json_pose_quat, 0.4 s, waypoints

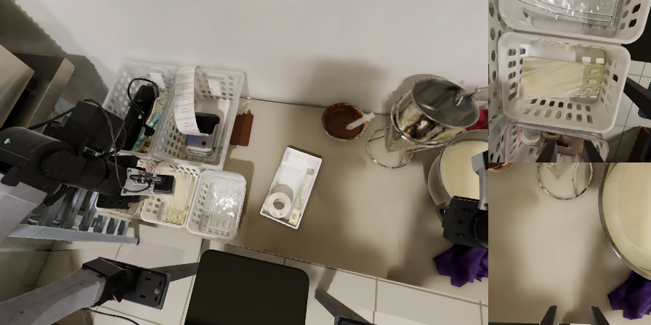R 273 -336 203, 41 0 -91, 0 -100 0, 26. L 214 256 167, 7 -14 -99, -99 -12 -5, 22. Camera 140 -34 671, 33 16 -93, 20 -98 -10
{"right": {"position": [0.273, -0.336, 0.203], "rotation": [0.001, 0.978, 0.001, 0.210], "gripper": 0.026}, "left": {"position": [0.214, 0.256, 0.167], "rotation": [0.032, 0.746, -0.662, 0.072], "gripper": 0.022}}

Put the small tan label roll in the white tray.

{"right": {"gripper": 0.027}, "left": {"position": [0.225, 0.310, 0.152], "rotation": [0.069, 0.682, -0.725, 0.061], "gripper": 0.021}}
